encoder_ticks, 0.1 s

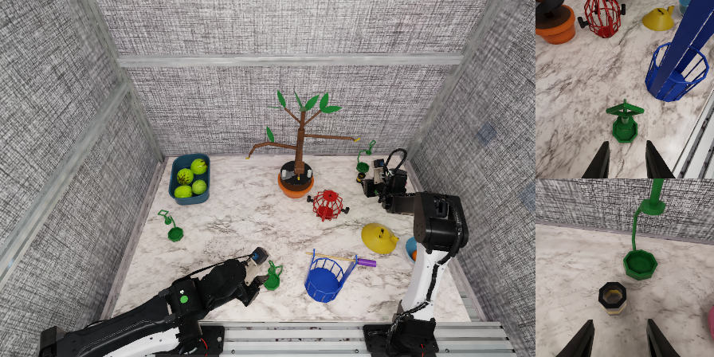R joints -9 125 69 25 -15 -10, 563 -347 48, 86 13 -49, 16 -99 2, 49. L joints -62 37 28 -28 -9 -8, 139 93 157, 50 -62 -60, -77 -63 1, 31. Camera -123 70 887, 64 0 -77, 0 -100 -1
1949,3470,2837,2330,1877,1933,49,1339,2470,2370,1724,1944,1960,31

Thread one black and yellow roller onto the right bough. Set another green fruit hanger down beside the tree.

1956,3476,2836,2333,1868,1928,50,1340,2464,2359,1738,1933,1959,30
